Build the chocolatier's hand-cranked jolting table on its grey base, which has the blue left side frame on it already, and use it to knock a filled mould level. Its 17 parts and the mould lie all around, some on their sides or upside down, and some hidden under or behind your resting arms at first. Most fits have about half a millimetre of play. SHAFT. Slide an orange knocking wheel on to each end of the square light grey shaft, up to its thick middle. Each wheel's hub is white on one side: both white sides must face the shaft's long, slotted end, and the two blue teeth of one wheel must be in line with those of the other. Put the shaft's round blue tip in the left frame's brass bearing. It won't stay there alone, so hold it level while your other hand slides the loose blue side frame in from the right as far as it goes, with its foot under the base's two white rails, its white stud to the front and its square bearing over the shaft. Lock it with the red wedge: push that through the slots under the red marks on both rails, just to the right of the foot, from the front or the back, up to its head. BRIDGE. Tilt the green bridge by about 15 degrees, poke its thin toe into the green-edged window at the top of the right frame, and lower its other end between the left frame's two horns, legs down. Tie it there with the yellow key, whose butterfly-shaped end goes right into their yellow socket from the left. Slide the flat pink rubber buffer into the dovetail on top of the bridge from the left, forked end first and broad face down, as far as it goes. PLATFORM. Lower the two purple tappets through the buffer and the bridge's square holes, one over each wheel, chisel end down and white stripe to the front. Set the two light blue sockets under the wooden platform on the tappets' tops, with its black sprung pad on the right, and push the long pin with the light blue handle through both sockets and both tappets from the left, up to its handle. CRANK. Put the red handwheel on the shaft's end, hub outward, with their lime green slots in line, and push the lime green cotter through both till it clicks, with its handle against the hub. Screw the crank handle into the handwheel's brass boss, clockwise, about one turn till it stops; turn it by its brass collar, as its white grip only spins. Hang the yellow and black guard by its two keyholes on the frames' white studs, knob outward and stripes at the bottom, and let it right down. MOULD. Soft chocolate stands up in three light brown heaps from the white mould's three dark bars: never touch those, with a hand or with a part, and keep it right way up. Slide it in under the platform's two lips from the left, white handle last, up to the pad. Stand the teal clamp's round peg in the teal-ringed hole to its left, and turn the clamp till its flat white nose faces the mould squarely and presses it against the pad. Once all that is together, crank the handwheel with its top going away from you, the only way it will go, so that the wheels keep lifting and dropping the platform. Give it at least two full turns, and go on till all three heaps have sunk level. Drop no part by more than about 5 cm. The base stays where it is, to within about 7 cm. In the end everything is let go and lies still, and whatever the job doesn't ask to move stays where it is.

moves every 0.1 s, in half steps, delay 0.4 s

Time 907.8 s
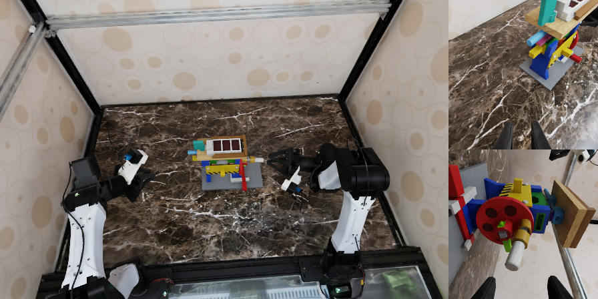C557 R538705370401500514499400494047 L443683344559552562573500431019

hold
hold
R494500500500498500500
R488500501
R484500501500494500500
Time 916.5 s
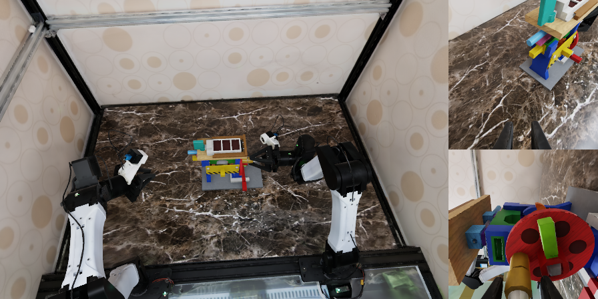C557 R521705368400502493501600502034 L443683344559552562573500431019

hold
hold
hold
R502500498542500503500
R502500496582500504500
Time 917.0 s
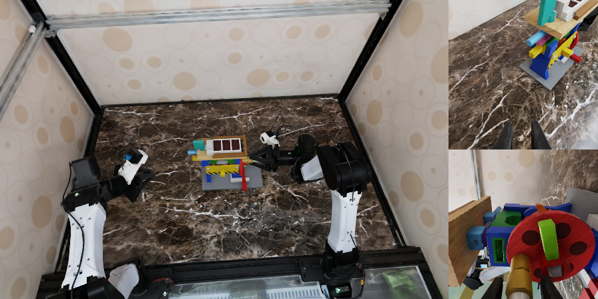C557 R521705368400502493501600503034 L443683344559552562573500431019

R502500496618500506500
R502500494636500507500
R504498494646500508500
R505498492650500508500
R505498492650500508500
R505498490650498508500
R505498492650498508500
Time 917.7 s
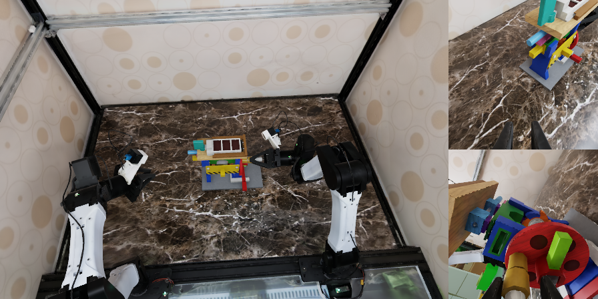C557 R521706369400502494498581558034 L443683344559552562573500431019

R505496492648498508500
R505496492648498510500
R505496492648500510500
R503496492648500510500
R503500492646500508500
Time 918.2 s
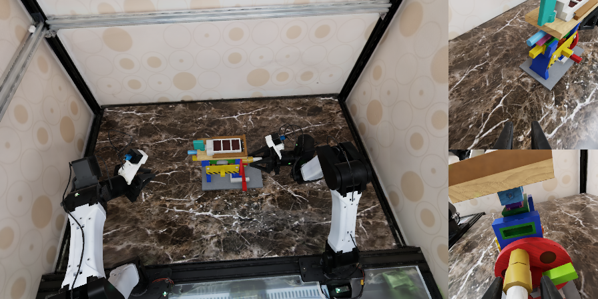C557 R521706369400502495495506600034 L443683344559552562573500431019

R503504492646500508500
R505506492644500508500
R505504492644500508500
R505506492644500508500
R505506492602500505500
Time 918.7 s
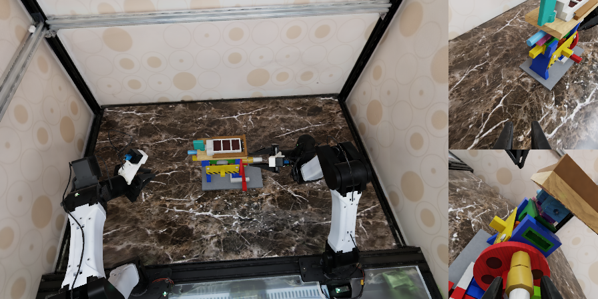C557 R521705370400500495496426567034 L443683344559552562573500431019

R505506492562500502500
R503508490530500500500
R503508490512500499500
R503506492504500498465
R505504492500500500465
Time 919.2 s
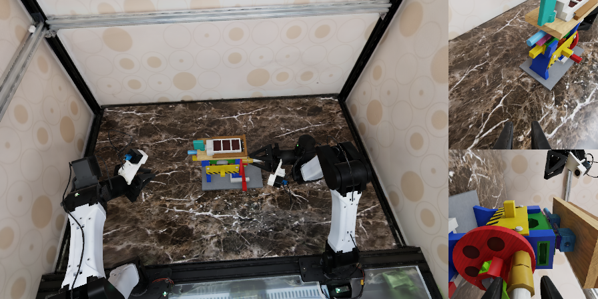C557 R521704370400500495501400499034 L443683344559552562573500431019

R502502494496500500479
R502502494494500500479
R500500496494500500479
hold
hold
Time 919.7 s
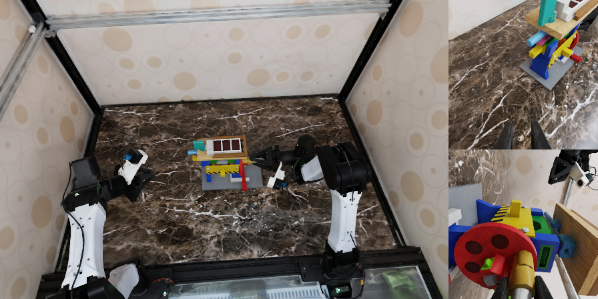C557 R521705369400500495501400491021 L443683344559552562573500431019

hold
hold
hold
hold
hold
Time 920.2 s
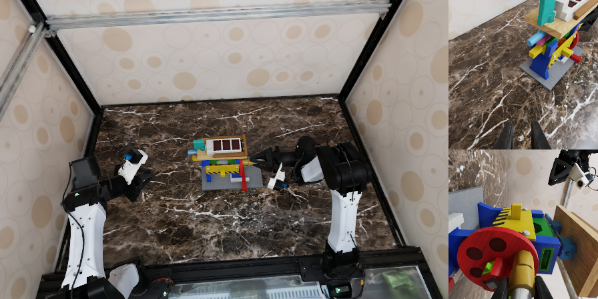C557 R522705368400500494500400494021 L443683344559552562573500431019

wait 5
R500498502482500499490
R498498502462500497490
R496498502428500495490
R496500500402500495490
R496500500386500494490
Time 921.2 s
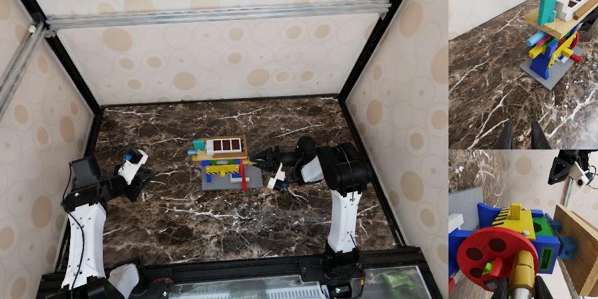C557 R522705368400500495500400496021 L443683344559552562573500431019

R496500500378500493490
R496500498390498494490
R496500498404498495490
R496500498416498496490
R496500498422498497490
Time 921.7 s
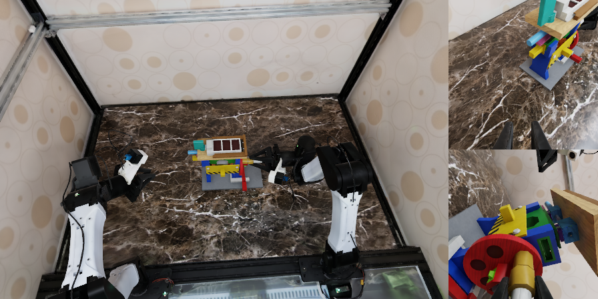C557 R521705369400501496498412548021 L443683344559552562573500431019

R496500498424498497490
R496500498426498497490
R496500498428498497490
R496500498430498497490
R496500500430498497490
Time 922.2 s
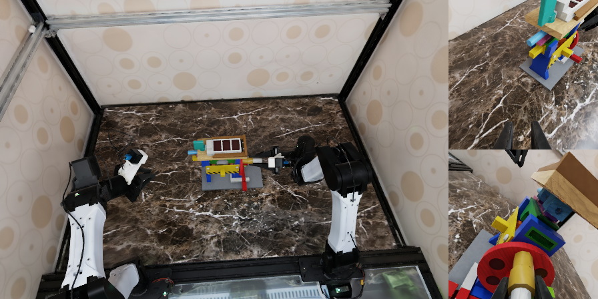C557 R521706369400501496496449586021 L443683344559552562573500431019

R498500498430498497490
R498502496428496497490
R498504494426494497490
R500500500500500500490
R500500500500500500490
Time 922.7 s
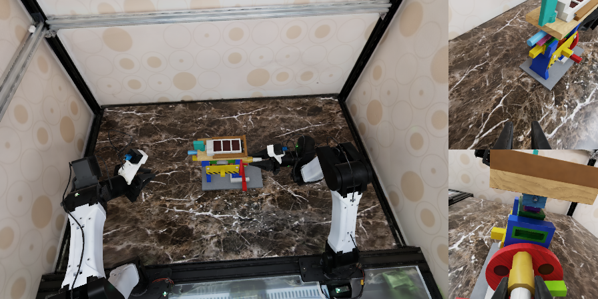C557 R521705369400501498498489599021 L443683344559552562573500431019

R500500498506498500490
hold
hold
R500500496502498500515
R500500496502498500515
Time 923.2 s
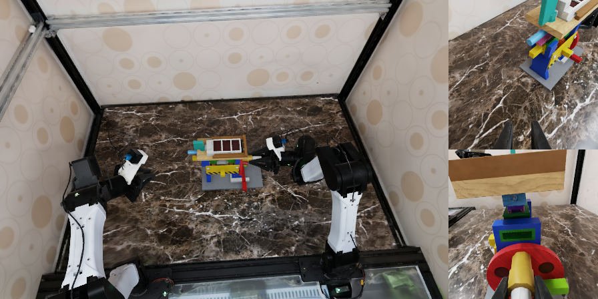C557 R521705370400501499499506600021 L443683344559552562573500431019

R500500496502498500513
hold
hold
hold
R510500499
R520498499
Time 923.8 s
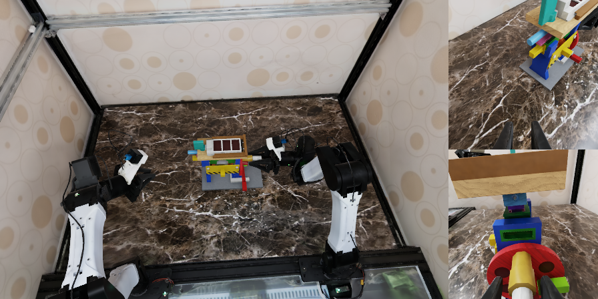C557 R521705370400502499499507600034 L443683344559552562573500431019

R534498500
R550498501
R556494502
R556492498
R544486497500498500500
R534482494494502500500
R522480496484508499500
R516484497474512500500
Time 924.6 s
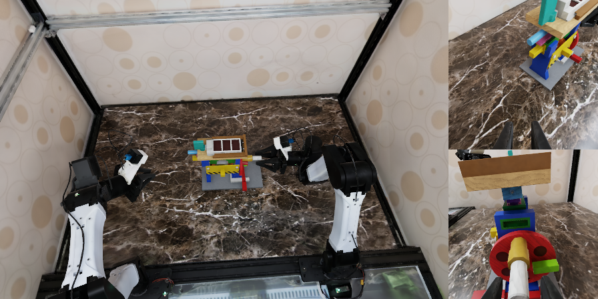C557 R529706371400502501501508600034 L443683344559552562573500431019

R514488503462520499500
R513492509452526499500
R515488515446532498500
R515486517442536498500
R517492519434540497500
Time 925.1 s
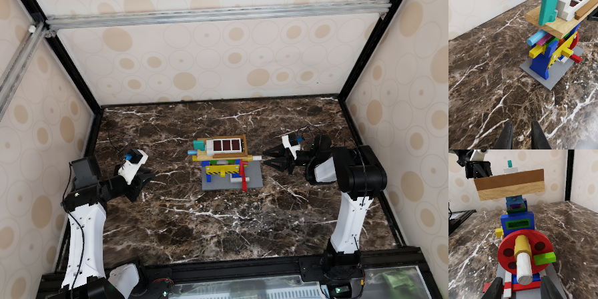C557 R534703370400502505505517598034 L443683344559552562573500431019

R517498519430542497500
R515500519428544497500
R513506515426544497500
R511510513424544497500
R507512511424544499500
